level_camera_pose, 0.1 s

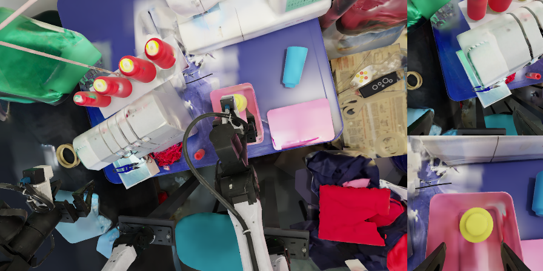R -83 714 -14, -11 76 64, 99 0 16, 63. L -465 530 -191, -2 89 46, 100 0 3, 92. Camera 839, -23 97 -10, 97 24 0
R479678247489576564599500516063 L384632202498589546600500503092

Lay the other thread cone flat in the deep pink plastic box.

R479682251489576565599500517064
